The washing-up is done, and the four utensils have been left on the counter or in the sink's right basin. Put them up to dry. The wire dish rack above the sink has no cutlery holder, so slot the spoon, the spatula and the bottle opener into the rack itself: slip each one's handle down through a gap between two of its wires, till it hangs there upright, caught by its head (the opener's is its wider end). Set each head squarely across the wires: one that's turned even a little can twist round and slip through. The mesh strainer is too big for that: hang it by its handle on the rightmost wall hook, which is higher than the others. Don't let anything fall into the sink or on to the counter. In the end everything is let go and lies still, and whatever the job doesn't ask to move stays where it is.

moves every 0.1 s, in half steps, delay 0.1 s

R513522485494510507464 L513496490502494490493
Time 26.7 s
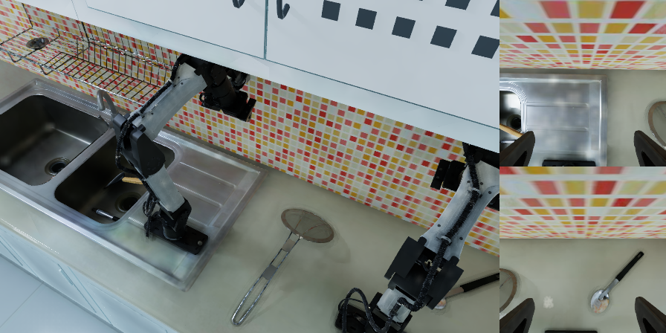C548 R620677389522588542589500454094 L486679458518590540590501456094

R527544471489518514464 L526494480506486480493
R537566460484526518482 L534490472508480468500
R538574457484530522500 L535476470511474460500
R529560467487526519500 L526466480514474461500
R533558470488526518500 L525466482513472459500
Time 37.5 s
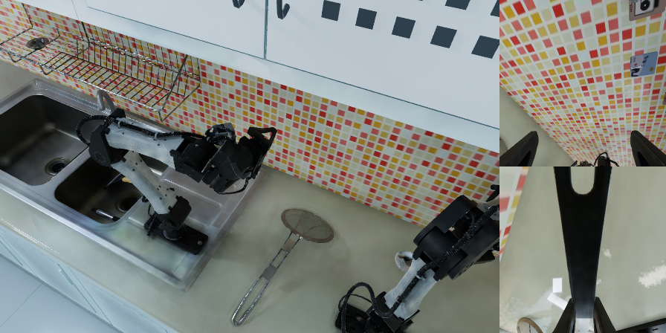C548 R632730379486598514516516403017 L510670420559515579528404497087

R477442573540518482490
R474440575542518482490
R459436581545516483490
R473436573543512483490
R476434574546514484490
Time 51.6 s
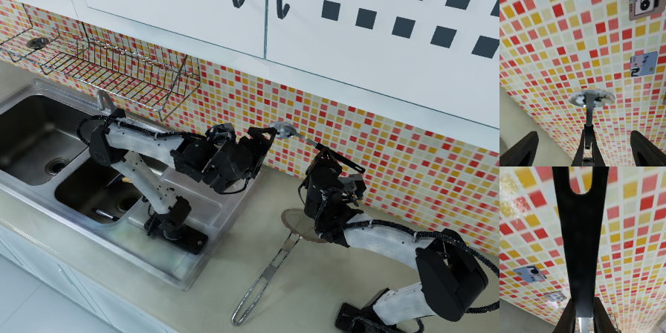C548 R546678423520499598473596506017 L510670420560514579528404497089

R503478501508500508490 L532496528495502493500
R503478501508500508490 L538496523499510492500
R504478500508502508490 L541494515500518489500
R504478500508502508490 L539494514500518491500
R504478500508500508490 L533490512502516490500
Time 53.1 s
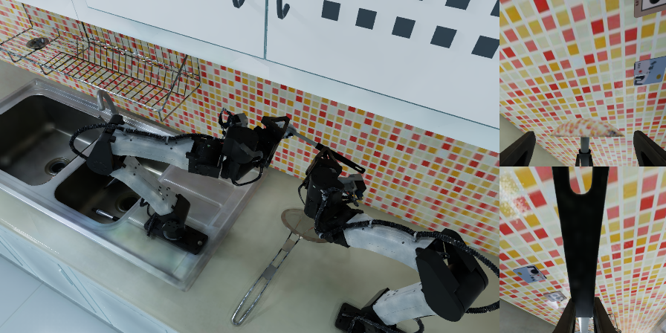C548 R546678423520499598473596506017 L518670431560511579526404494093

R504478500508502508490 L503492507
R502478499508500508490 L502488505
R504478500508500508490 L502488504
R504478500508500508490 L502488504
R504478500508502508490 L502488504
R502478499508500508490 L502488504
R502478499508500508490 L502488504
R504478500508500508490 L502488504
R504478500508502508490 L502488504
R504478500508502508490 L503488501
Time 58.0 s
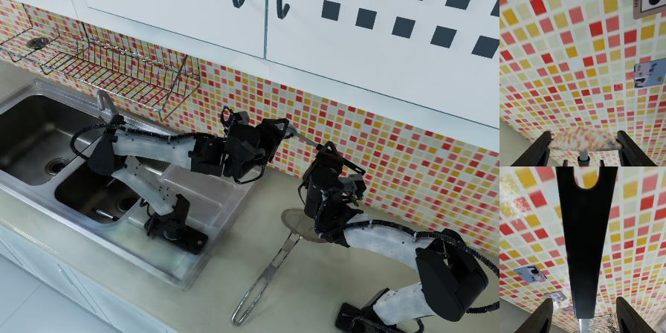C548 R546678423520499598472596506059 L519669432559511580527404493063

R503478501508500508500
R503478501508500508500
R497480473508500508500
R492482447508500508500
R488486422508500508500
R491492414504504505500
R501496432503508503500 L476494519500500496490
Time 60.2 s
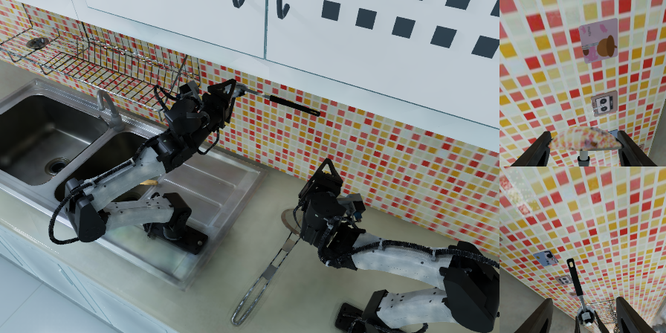C548 R543676406520497598471595509059 L485655457550481584507404474062

R501498497 L474444500519514488490
R501498497 L458432508521508484490
L472438497518510486490
L475430487520512487490
L466420487521510489490
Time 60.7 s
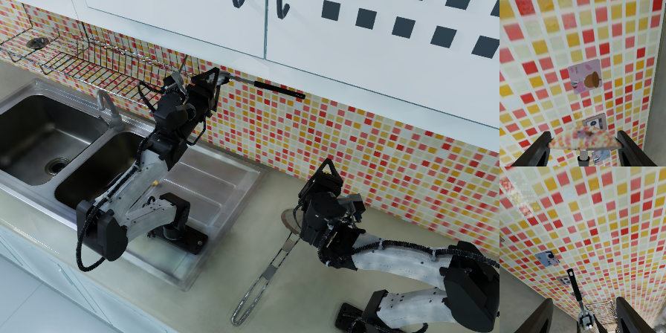C548 R543675406520496598469595510059 L475650462547473584504406467063

L443408494526502489490
L461416486524504490490
L469418479524506494490
L466426482520504496490
L443422490521496497490
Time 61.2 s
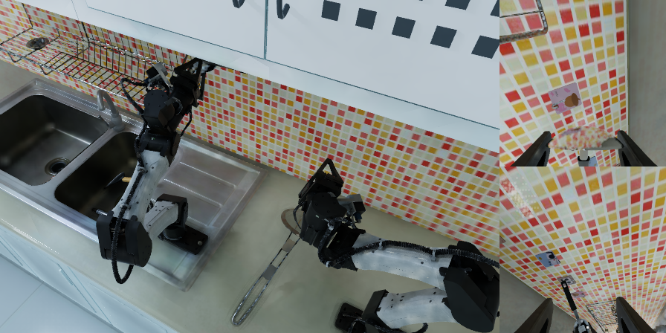C548 R543675405521496598469595510059 L464641463541463583502409458063

L461434491516498497490
L467438488515500500490
L461438486516498502490
L439432490517488504490
L458442490514492503490
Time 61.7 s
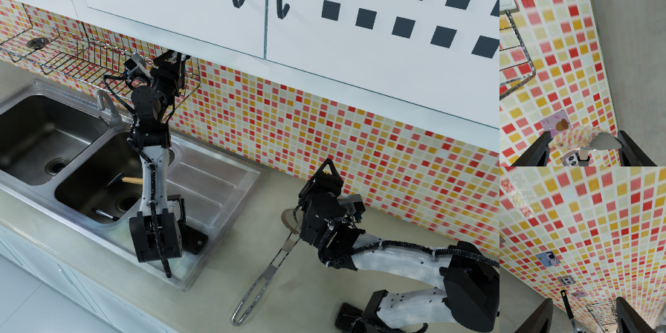C548 R543675405521496598469595510059 L450632464531456585508413452062

L464444487512494503490
L457444486513492505490
L435438487514482507490
L455448491511488506490
L459452492510490507490
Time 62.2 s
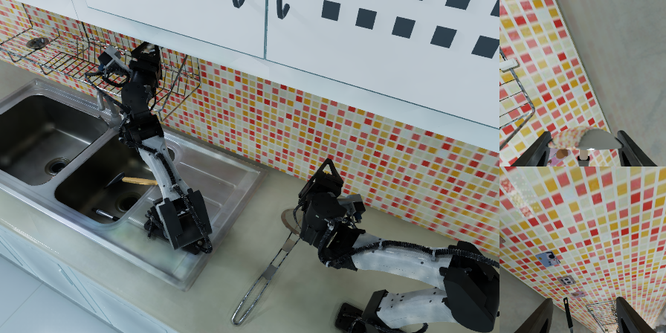C548 R543675405521496598469595510059 L436625463520452586518416449063

L449454489510488509490
L430448489511480510490
L448458492510486507490
L453462492507488510490
L445462489507486512490
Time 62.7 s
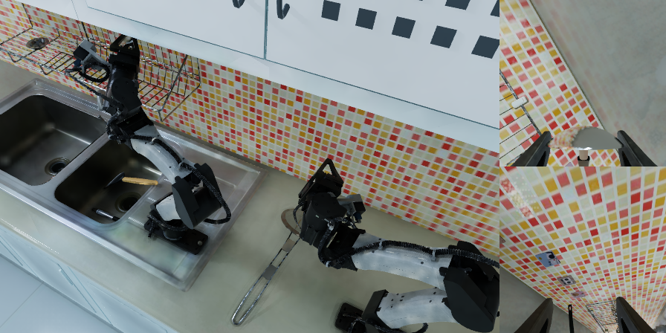C548 R543675405521496598469595510059 L423620463511450586529419449063

L428456486507478516490
L428456486508476523490
L424464492504476524490
L438470494503482521490
L435474496500480526490
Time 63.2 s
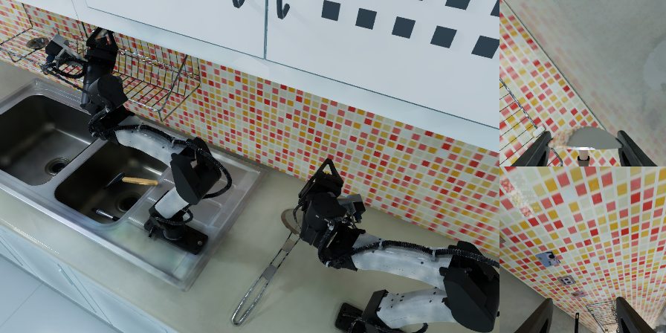C548 R543675405521496598469595510059 L407616461502449586546424454062

L438470494498476536490
L433470497498472545490
L429478503494470546490
L433484507492472547490
L434486509490472548490
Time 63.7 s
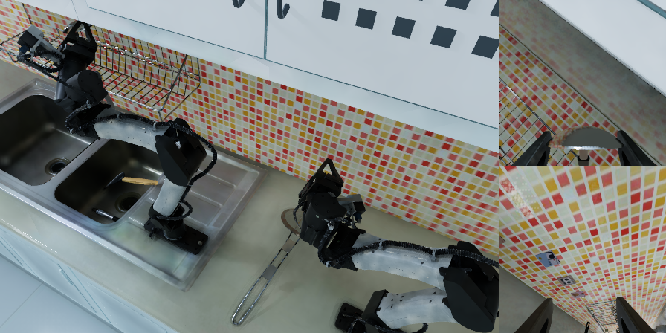C548 R543675405521496598469595510059 L394613460499452588569436465062

L439488509490474548490
L439492509490476548490
L441494510491478543490
L444496511492478541490
L448498512493480538490
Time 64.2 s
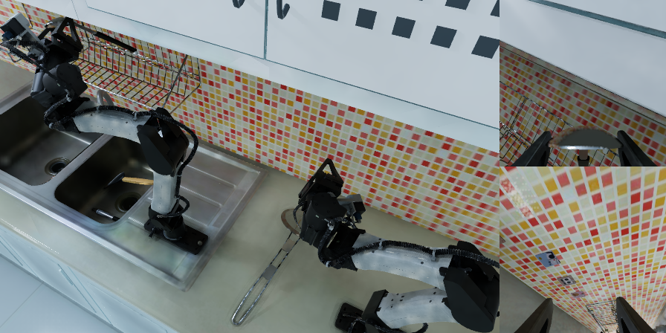C548 R543675405521496598469595510059 L383612461501458591589459480062

L450498511494482536490
L450500511495484528490
L449502509494486522490
L459502507497490514490
L464504507498492505490
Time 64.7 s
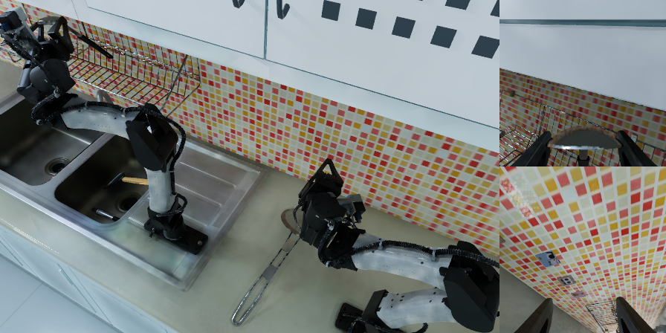C548 R543675405521496598469595510059 L378612462503462593598481489062

L465508509499494498490
L465508509498494495490
L463512510498496490490
L462516512498498486490
L461514511500498485490
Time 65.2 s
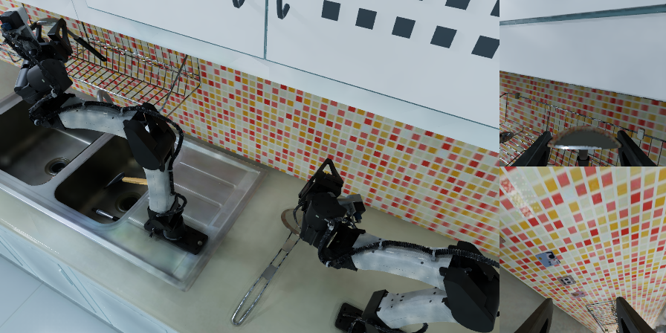C548 R543675405521496598469595510059 L377613462503464593599486491062

L463512510500498485490
L465510509500498485490
L468508507500498485490
L468508507500496485490
L468508507500496485490
L468508507501496487490
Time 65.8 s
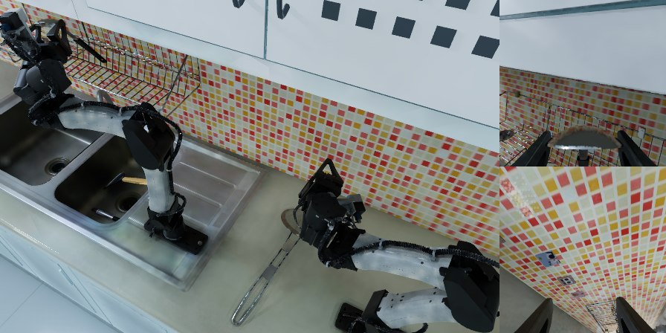C548 R543675405521496598469595510059 L376614463503465594599486491062

L468506507502498484490
L468508507502498484490
L468506507502498484490
L466508508502498484490
L466508508501498482490
L466508508501498482490
L466508508501498482490
L476512506500498489490
L488518503498500495490
L482526504499500492490
L474532505497500488490
L474528505498498486490
L472526506498498486490
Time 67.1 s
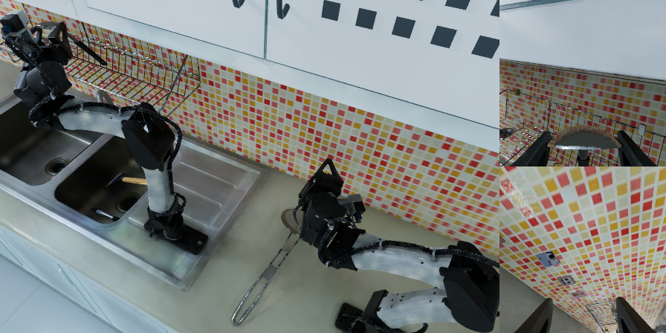C548 R543675405521496598469595510059 L376616463504466594599486491062

L469530505497498484490
L467530506497498484490
L467528506499498483490
L467530506499498483490
L465532504499498483490
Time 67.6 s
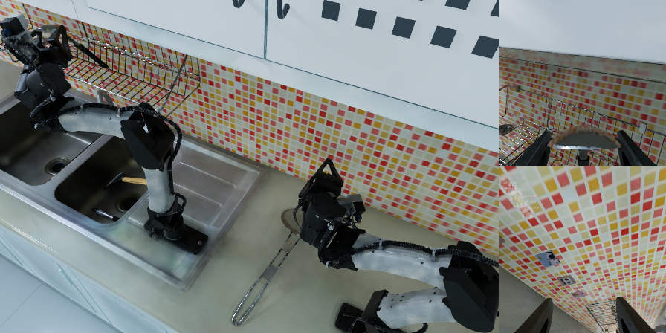C548 R543675405521496598469595510059 L375618463503467594598483491062

L467530506499498483490
L471524504500498485490
L473518503499498487490
L475516502500498489490
L476516504500498489490
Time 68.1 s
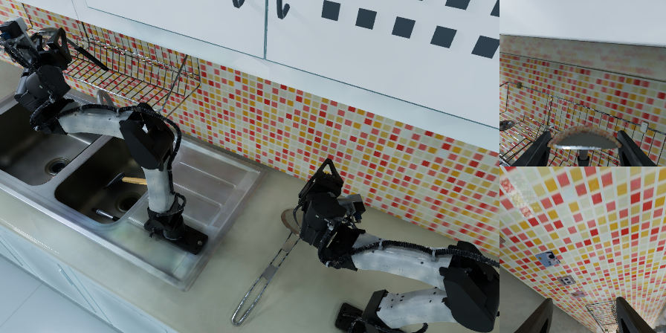C548 R543675405521496598469595510059 L374620463502467594598481491062

L476516504500498489490
L476516504500498489490
L477516503500498489490
L477516503500498489490
L477514503500498489490
L479512503500498489490
L479512503500498489490
L479512503500498489490
L480512504500498489490
L480512504500498489490
L484510503500498491490
L484510503500498491490
L484510503500498491490
L486510502500498491490
L486508502500498491490
L486508502500498491490
L486508502501498493490
L486508502501498493490
L486508502501498493490
L486508502500498491490
L484508503500498491490
L486506502501498493490
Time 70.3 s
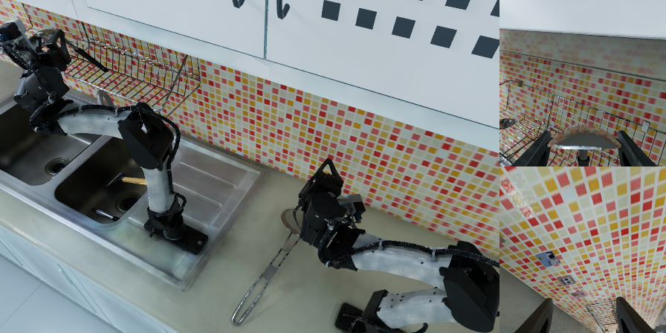C548 R543675405521496598469595510059 L373621464502467595598480491062

L487504501501498493490
L487504501501498493490
L489504500501498493490
L489504500501498493490
L489504500501498493490
L489502500501498493490
L489502500501498493490
L489502500502498495490
L489502500502498495490
L489502500502498495490
L491502500502498495490
L491502500502498495490
L492500501
L494498501
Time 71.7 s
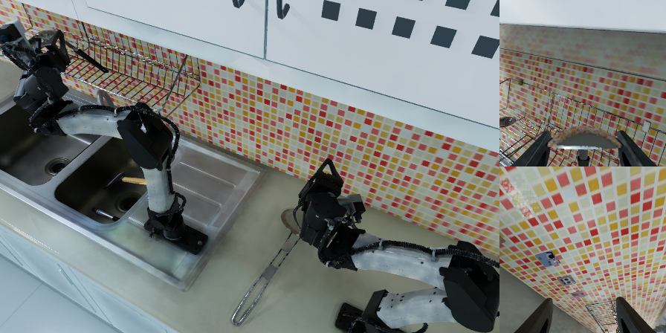C548 R543675405521496598469595510059 L372622464501468595597479491062

L494498501
L492506501500500496490
L490512502
L487518506498500495490
L486520508497502493490
L488520512499502492490
L489522516499504492490
L488530523498506490490
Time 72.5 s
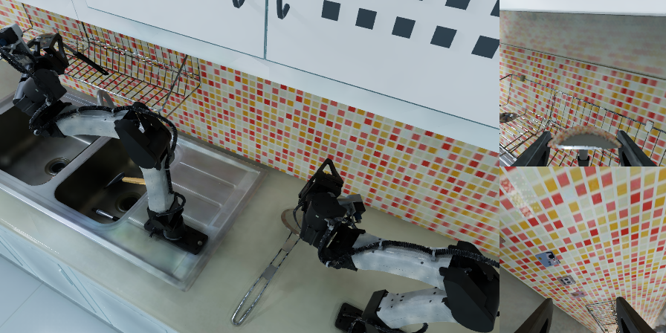C548 R543675405521496598469595510059 L370625464500469595596475492062

L484534529497508488490
L498540540493506494490
L513542549491506500490
L533540560485504511490
L546536565482504519490
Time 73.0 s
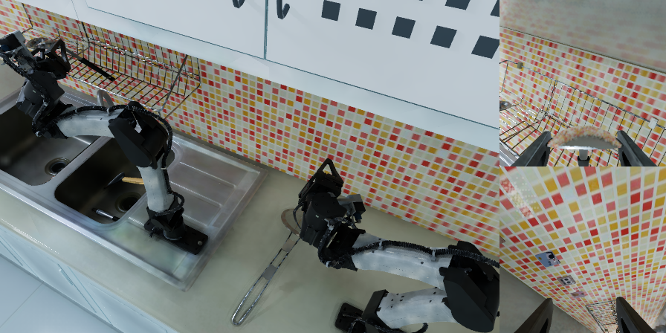C548 R543675405521496598469595510059 L368633471502473596594467489062

L555532565478506529490
L560530561477510536490
L556532558474516540490
L555528555475524544490
L550524544478526545490
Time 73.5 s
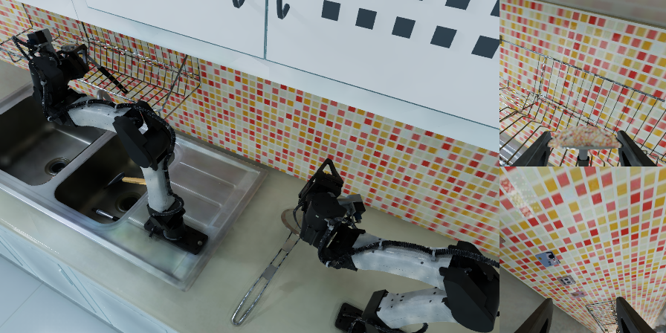C548 R543675405521496598469595510059 L375644485511489599595473486062

L541534539479528537490
L534548533479528531490
L530548528481528526490
L528546525483526525490
L529544520485524526490
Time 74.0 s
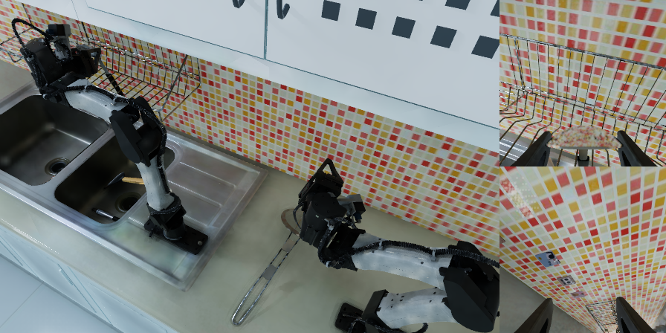C548 R543675405521496598469595510059 L380651492526506596596486475062

L531544515486522523490
L526542510490518522490
L523536507493514518490
L520522506496512517490
L518510505502510514490
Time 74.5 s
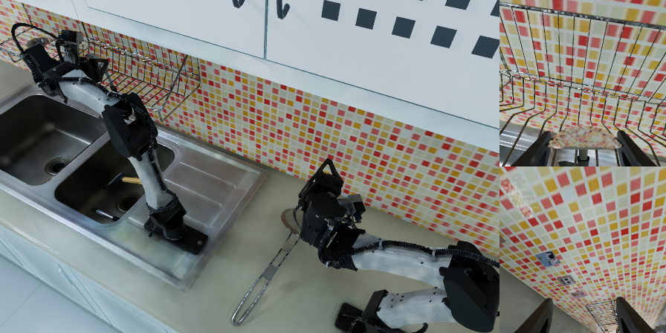C548 R543675405521496598469595510059 L382661495532520592594489469062

L516498506506510515490
L516498506507510512490
L513498505507510510490
L513504505506508508490
L513508505505508507490
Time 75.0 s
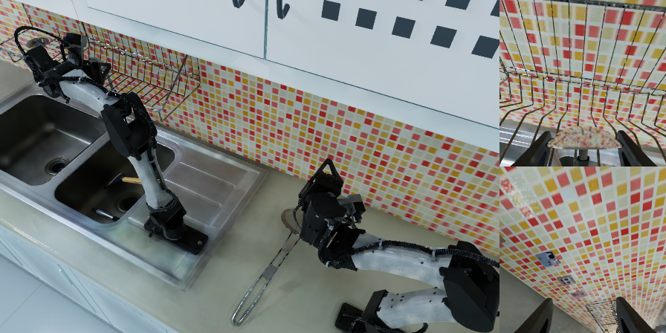C548 R543675405521496598469595510059 L383664495533522592594493468062

L511510506506508504490
L511510504503506503490
L511510504503506501490
L512508503
L511508504
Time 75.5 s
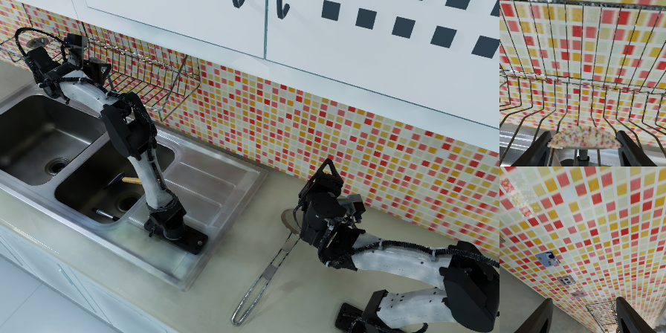C548 R543675405521496598469595510059 L383664495534521592594495466062

L511510504
L510510502
L511510504
L511510504
L510508502
L510508502
L510510502
L511510504
L511508504
L505504502500502500490
L500500500500500500490
L500500500500500500528
L503500503500502500528
L505500502500502500524
L512496501504506498500
L513494501504506498500
